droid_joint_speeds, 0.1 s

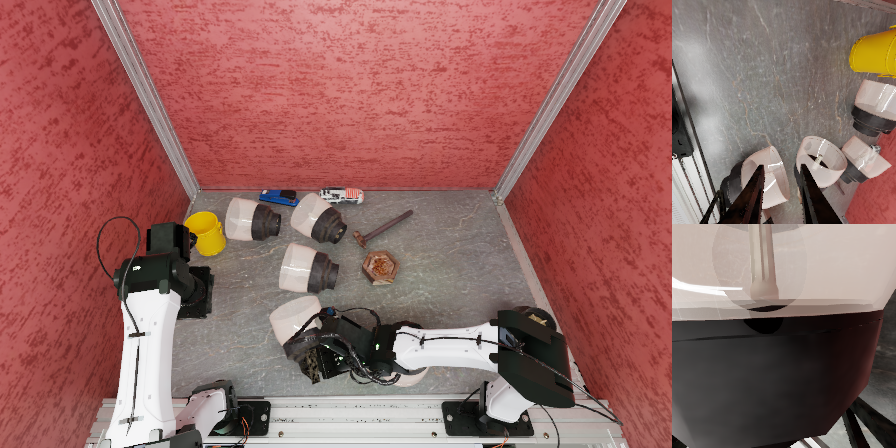R joints 72 97 54 -13 -4 51, 111 87 55, 9 56 -83, 39 -78 -48, 95. L joints 11 61 73 -83 0 -82, 198 339 225, 30 5 -95, 95 6 30, 31. Camera -116 59 882, 62 -1 -78, 0 -100 1

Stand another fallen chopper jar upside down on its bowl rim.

[0.01, 0.00, -0.02, 0.01, 0.01, 0.02, 0.01, 0.00, 0.00, 0.00, 0.00, 0.00, 0.00, 0.67]
